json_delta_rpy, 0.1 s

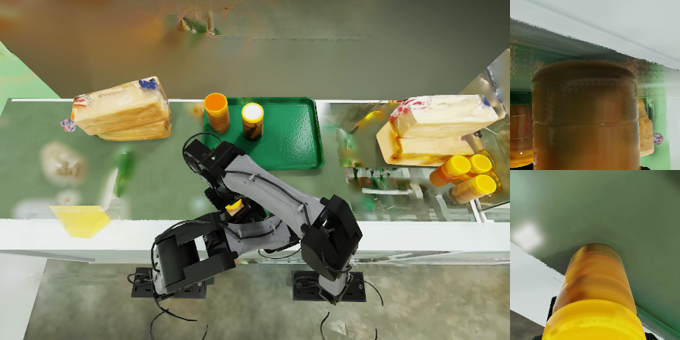R 222 59 113, 0 -1 -100, 64 -77 0, 58. L 213 54 67, 61 58 -54, -68 73 2, 53. Camera 19 -2 813, 39 -1 -92, 2 -100 2

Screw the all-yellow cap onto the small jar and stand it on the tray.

{"right": {"position": {"x": 0.2, "y": -0.1, "z": 2.9}, "rotation": {"roll": -0.2, "pitch": 0.0, "yaw": 3.9}, "grip": 0.19}, "left": {"grip": 0.13}}
